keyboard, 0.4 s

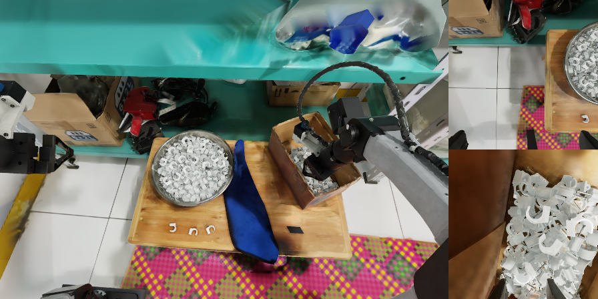R 221 604 252, -20 97 11, 82 11 57, 35. L -359 392 206, 4 89 46, 100 -1 -7, 93. Camera 686, -3 89 46, 100 3 0

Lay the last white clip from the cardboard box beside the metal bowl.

R> d1 f4 s3 k1 l1
